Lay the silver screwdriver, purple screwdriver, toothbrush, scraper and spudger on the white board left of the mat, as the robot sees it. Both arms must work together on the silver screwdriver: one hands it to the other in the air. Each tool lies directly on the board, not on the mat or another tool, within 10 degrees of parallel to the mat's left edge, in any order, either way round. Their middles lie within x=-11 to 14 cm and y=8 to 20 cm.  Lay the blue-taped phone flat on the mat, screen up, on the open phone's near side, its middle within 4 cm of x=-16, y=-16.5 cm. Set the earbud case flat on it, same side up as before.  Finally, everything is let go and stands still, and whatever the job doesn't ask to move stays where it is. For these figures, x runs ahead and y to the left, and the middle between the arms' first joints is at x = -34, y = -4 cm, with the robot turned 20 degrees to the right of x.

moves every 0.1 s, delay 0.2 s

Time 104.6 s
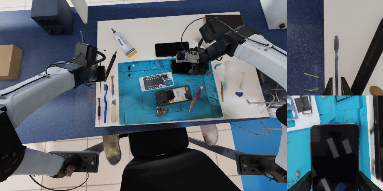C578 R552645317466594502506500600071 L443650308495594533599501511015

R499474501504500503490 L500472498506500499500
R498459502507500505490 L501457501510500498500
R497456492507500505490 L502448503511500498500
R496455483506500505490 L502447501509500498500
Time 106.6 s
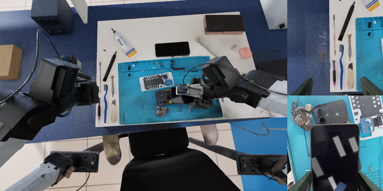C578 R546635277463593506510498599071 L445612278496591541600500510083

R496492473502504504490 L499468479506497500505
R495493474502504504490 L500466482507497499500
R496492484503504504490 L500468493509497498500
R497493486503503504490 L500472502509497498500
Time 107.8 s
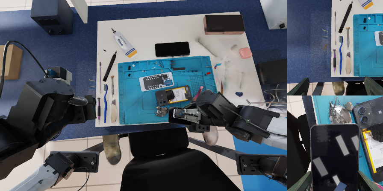C578 R543639257462592507514498599071 L445602266494589544599500512091

R497493495503501504490
R496491497503501504490
R497490500503501503490
R497489503503501504490
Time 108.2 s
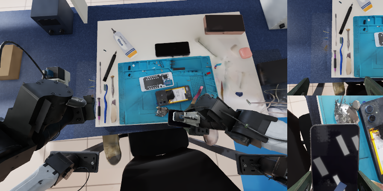C578 R543640254462592507514498599071 L445601266494589546599501512091

R497489503503501504490
R497489503503501504490
R497489503503501504490
R498490503503501503490
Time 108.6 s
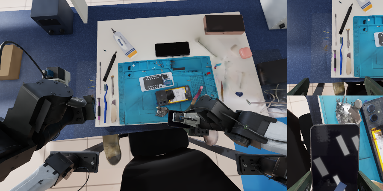C578 R543640254462592507515498599071 L445601266494589546599501512091

R499494501
hold
hold
hold
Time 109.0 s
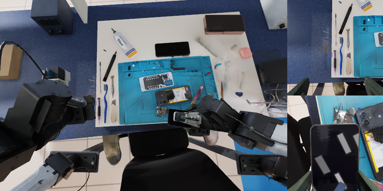C578 R542638254459591510516496599071 L445601266494589546599501512091

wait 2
R503504498497499499490
R507508496495499499490
R507512495494499498490
R507515494493499497490
R505515496494499496490
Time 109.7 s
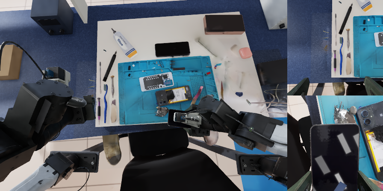C578 R543638254460591510516497599071 L445601266494589546599501512091

R505516497494499496490
R506518497494499495490
R506518496494499495490
R505516497495499496490
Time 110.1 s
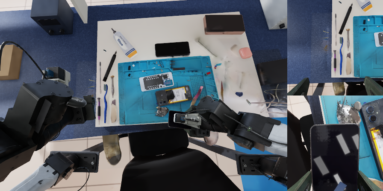C578 R543640253461592508515498599071 L445601266494589546599501512091

R505515497495499496490
R505515497495499496490
R505516497495499496490
R505516497495499496490
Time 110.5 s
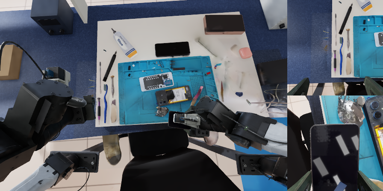C578 R544642252462592507515499599071 L445601266494589546599501512091

R505514497495500497490
R505512498495500497490
R505512498495499497490
R504512498496499497490
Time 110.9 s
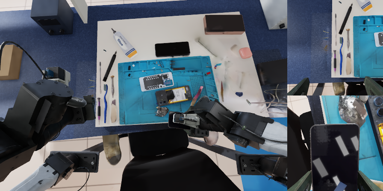C578 R544643252463593506515500599071 L445601266494589546599501512091

R504512498496500497490
R504508498496500498490
R502504499
hold
hold
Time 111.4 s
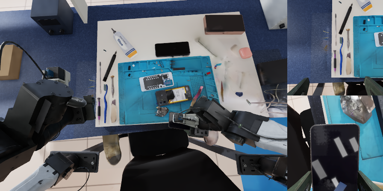C578 R545645252465594503516503599071 L445601266494589546599501512091

hold
R500500502
R500500505
R500500507
R500500509
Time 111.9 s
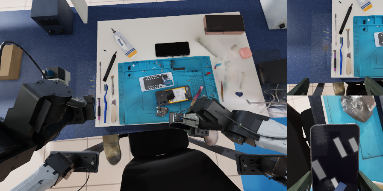C578 R545646252465594502515504599071 L445601266494589546599501512091

R499500510
R499500511
R499500511502500500490
R499500511
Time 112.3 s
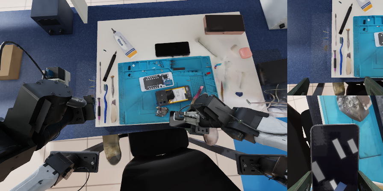C578 R546646254465594501515505599071 L445601266494589546599501512091

R497500510
R496500510503501499490
R495500509503501499490
R494500508504501499490
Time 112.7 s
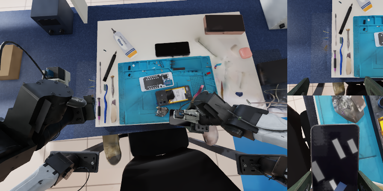C578 R545646255464593501514505599071 L445601266494589546599501512091

R493500508504501498490
R493501508504501498490
R493500508504501498490
R494500507504501498490
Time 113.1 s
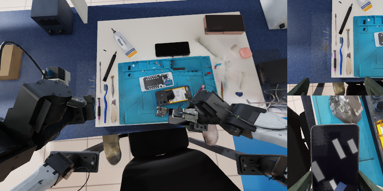C578 R544646256464593501514504599071 L445601266494589546599501512091

R495500506504501499490
R497500504504501499490
R497500504504501499490
R497500504504501499490
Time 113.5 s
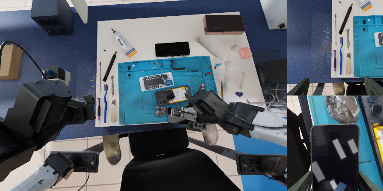C578 R543646257464593502515504599071 L445601266494589546599501512091

R497500504504501499490
R497500503503501499490
R498500502
R498500502
R498500501
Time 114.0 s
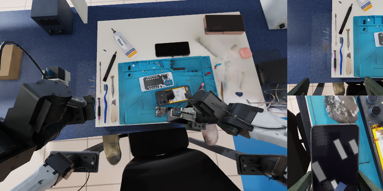C578 R543646258465594504515501599071 L445601266494589546599501512091

hold
hold
hold
hold
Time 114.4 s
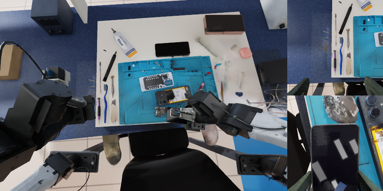C578 R543646258465594504515501599071 L445601266494589546599501512091

hold
R501499501500500500514
R501499501500500500511
R500497501500500500509
R500495500
R499490499501500503500
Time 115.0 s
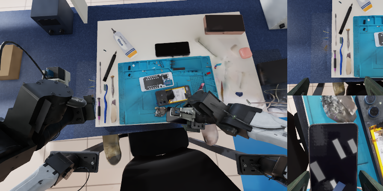C578 R543646258466594506515500599082 L445601266494589546599501512091

R500485499501500504500
R501470498503500507500
R501456498505500510500
R509457505504500509500
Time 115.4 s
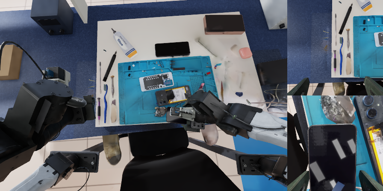C578 R542645259465594506516499599082 L445601266494589546599501512091

R519471511502500505500
R526485516499501502500
R528488520499501502500
R525485520500501504500
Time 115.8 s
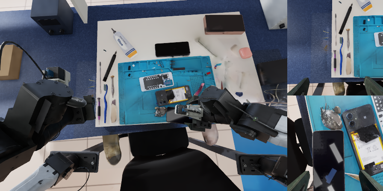C578 R545635262460591512517495598082 L445601266494589546599501512091

R524483520501502505500
R523482520501503505500
R524484520500504504500
R523484521500505504500
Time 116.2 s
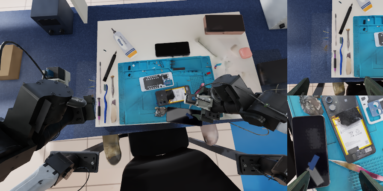C578 R554635270462592513523495597082 L445601266494589546599501512091

R522483523501506505500
R521483524501508505500
R522485522501510505500
R522486523501511505500
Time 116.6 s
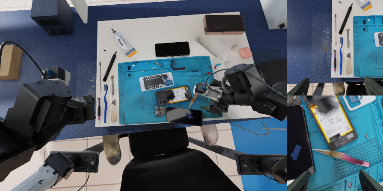C578 R563634277464592516532496595082 L445601266494589546599501512091

R523487523500513505500
R523487525500515505500
R523489525500516504500
R524492524500517503500
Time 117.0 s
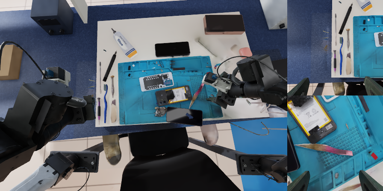C578 R572632286465591523545495589082 L445601266494589546599501512091

R525495524499517503500
R526497526499518502495
R527497527499519502495
R527496527500519502500
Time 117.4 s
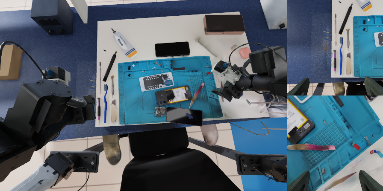C578 R579631292468591527558496581080 L445601266494589546599501512091

R527495527500519502500
R528495527500519502500
R528495528500519502500
R529497527500519502500
